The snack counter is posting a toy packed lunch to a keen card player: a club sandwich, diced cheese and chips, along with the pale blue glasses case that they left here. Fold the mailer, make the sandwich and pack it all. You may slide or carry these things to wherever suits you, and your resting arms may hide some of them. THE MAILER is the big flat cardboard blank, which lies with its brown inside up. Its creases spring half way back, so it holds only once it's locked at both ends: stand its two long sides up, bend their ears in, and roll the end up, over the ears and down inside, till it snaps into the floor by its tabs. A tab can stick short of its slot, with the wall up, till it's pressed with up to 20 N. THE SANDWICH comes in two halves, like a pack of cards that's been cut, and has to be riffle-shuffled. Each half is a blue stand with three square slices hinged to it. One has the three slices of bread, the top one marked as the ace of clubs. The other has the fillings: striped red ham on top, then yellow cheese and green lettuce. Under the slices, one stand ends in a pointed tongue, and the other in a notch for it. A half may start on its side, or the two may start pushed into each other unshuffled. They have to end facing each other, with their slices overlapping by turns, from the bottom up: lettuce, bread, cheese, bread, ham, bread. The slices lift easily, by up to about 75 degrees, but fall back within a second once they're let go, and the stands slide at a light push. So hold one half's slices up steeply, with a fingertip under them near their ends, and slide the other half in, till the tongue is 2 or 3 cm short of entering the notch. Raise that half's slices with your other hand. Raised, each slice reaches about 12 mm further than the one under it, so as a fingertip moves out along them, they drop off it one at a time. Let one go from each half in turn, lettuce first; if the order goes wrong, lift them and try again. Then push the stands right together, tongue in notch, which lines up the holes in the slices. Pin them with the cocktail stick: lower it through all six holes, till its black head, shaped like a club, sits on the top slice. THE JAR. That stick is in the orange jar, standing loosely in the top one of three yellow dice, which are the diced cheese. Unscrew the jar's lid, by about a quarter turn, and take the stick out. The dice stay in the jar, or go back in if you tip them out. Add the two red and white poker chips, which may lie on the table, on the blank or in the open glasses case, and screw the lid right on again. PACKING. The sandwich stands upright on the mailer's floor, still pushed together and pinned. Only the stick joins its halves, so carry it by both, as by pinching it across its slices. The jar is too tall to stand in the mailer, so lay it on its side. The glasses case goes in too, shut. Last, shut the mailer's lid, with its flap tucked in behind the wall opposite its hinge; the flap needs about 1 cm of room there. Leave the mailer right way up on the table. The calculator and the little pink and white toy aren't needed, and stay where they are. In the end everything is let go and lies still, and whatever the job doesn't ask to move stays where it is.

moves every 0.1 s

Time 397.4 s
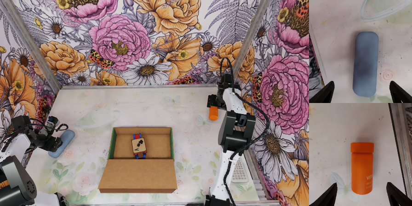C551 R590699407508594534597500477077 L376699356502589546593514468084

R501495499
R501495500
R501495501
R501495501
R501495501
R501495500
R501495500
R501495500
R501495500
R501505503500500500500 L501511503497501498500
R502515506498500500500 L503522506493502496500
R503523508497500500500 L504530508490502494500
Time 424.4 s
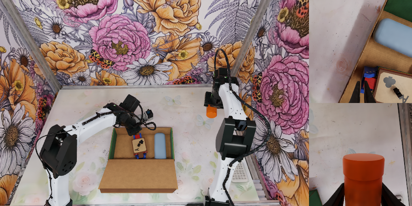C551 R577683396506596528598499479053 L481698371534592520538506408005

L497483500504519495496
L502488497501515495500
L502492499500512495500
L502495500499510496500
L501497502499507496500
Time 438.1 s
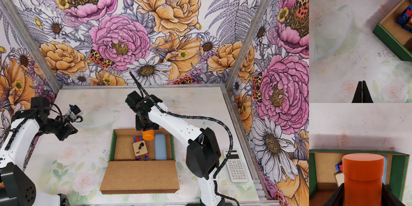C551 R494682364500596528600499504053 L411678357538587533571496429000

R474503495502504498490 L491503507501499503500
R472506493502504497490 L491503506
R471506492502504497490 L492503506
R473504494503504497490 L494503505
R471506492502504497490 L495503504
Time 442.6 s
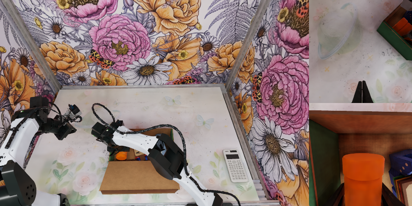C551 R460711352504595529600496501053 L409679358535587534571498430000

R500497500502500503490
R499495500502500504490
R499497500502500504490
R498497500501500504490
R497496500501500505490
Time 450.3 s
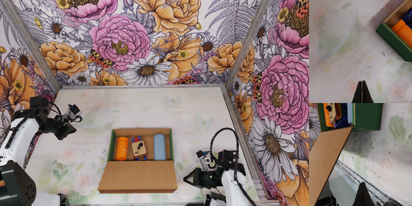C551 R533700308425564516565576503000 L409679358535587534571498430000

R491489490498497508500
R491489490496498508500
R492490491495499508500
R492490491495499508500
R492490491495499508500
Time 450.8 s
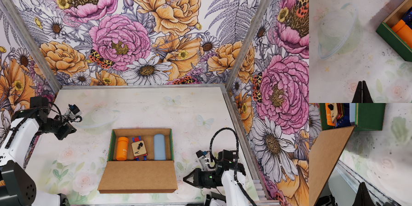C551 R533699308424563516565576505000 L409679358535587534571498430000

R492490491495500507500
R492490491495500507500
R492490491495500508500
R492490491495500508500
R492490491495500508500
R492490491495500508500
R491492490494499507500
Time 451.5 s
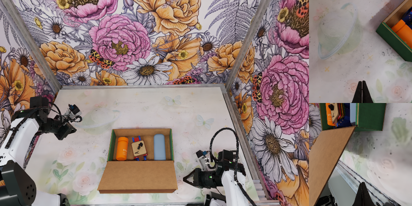C551 R533699308424563516565576506000 L409679358535587534571498430000

R489495490493499506500
R486501490493499504500
R484505490492499503500
R484506492492500503500
R486505496492502503500
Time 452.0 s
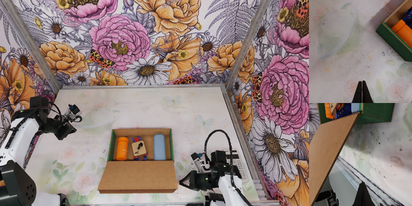C551 R529701305423563511564577506000 L409679358535587534571498430000

R490503498493503502500
R494500499495504502500
R497498499495503502500
R499499498495502501500
R499499496496501501500
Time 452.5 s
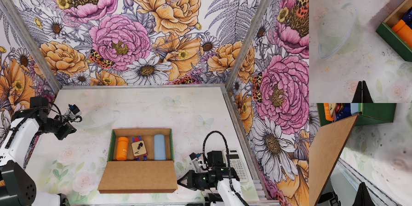C551 R526702306423562512563578503000 L409679358535587534571498430000

R499499495496500501500
R499499495496500501500
R499499495496500501500
R499499495496500501500
R499499495496500501500
R499499494496500501500
R499499495496500501500
R499499495496500501500
R499499495496500501500
R499499495496500501500
R489496504503501501500
R479493515510502500500
R471495509506501501500
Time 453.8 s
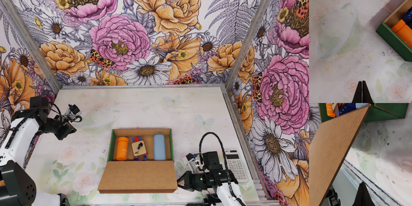C551 R522701305421561509562578508000 L409679358535587534571498430000

R471498505498505501500
R483487507491508499500
R494473510492510498500
R500456521497510499500
R500445525502506500500
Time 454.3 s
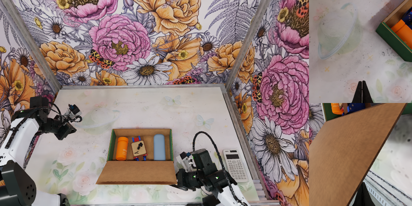C551 R516694305422562506562578499000 L409679358535587534571498430000

R500449530503504501500
R499454533504501501500
R499462537505499501500
R497465540506497502500
R497472532508497502500
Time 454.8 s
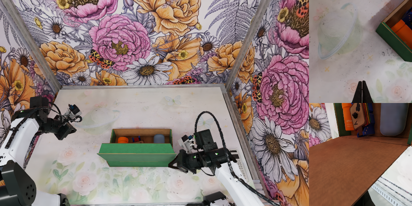C551 R516681318423564508564577494000 L409679358535587534571498430000

R497476533508497503500
R498478537509497503500
R498479534509498503500
R498483539509497502500
R498488541509497502500
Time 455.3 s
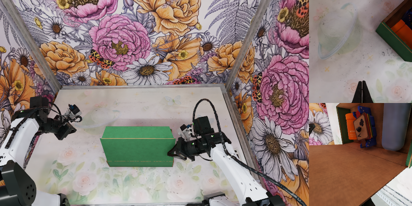C551 R516679330423564507564577494000 L409679358535587534571498430000

R498487539510498502500
R498493541510498503500
R498497543510498503500
R498495539510498502500
R499500538510499502500
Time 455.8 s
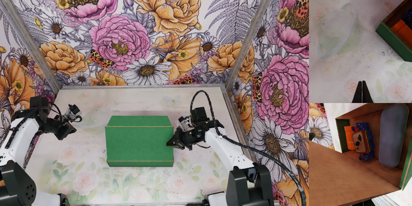C551 R515683342423564506564577494000 L409679358535587534571498430000

R499501534510499502500
R500503535509499502500
R500500529509499502500
R500498525510499502500
R500497522509499502500
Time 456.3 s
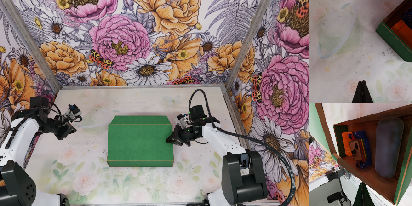C551 R515688348423563506563577494000 L409679358535587534571498430000

R500500521508499502500
R500501520507499501500
R500499518507499501500
R501498517507499501500
R501498517507499501500
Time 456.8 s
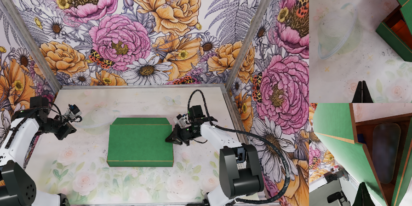C551 R515691351423563505563577494000 L409679358535587534571498430000

R501499518507499501500
R501496517507499501500
R501494515507500501500
R501491514507500501500
R501491513507500501500
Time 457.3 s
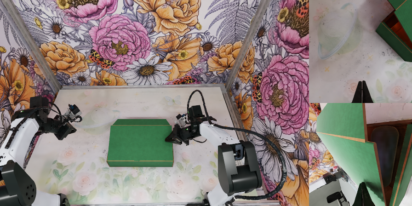C551 R515693352423563505563577495000 L409679358535587534571498430000

R501491512506500501500
R501491512506500501500
R501491511506500501500
R501491511506500501500
R501492511506500501500
R501492511506500501500
R501492510505500501500
R501492510505500501500
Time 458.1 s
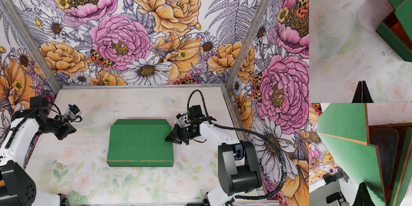C551 R515693353423563506563578495000 L409679358535587534571498430000

R501492510505500501500
R501492510505500501500
R501492510505500501500
R501492510505500501500
R501492510505500501500
R501492509505500501500
R500494506504499501500
R500497503
R500498501
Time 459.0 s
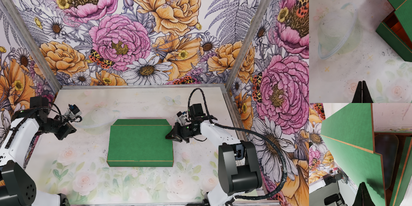C551 R515691355422563509563578498000 L409679358535587534571498430000

R500498501
hold
hold
hold
hold
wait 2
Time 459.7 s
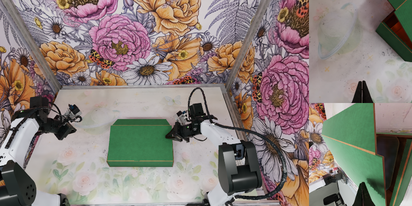C551 R515691355422562509562578499000 L409679358535587534571498430000

hold
R500489489 L505501504500503500500
R500477480 L511501508500507500500
R501466471500501499500 L516501513500511500500
R500468474 L516500511500510500500
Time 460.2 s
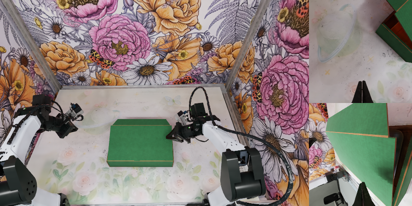C551 R516685351422561510562579501000 L410680361536588532568498427000

R500468473502502497514 L522501513500514499500
R499472472501503495506 L527501515500518499500
R499474473502503494500 L528501517500519499500
R494485484507507488500 L531502517499521498500
R488499495510510483507 L531502515499522498500
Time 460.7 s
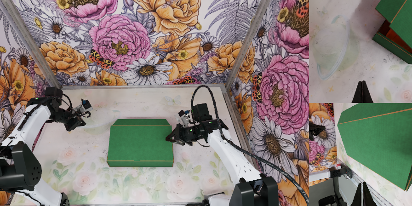C551 R513673342424564514565576506004 L418681370541588524553499415000

R481512499512513479519 L535502517498524498500
R480520502513517477517 L538503517498526498500
R480523501514521476519 L540503518497528497500
R480520502517522476513 L541503517497529497500
R482516504519522478519 L540504517498526498500
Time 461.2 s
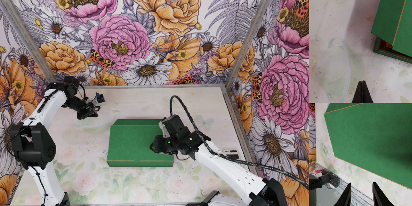C551 R499678334444579526583554513036 L430682383546588511524500403000

R486512507519522481513 L540505515499524498500
R493511511517521485507 L534504509499519498500
R494508511516520485512 L537506503498514498500
R491503509517518486512 L541508498497510498500
R489499506517515488507 L542509496496508498500
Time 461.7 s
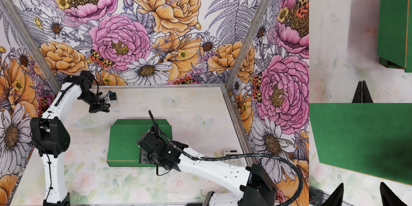C551 R491685330466584542594532511057 L444684389547588505504503400000

R490498504517514488512 L546510496496505499500
R493498504517514487512 L546511496496502499500
R492498503517513486506 L547512497496500499500
R498496506514512490500 L534509499497499499500
R499496505515511490512 L533510500497498500500
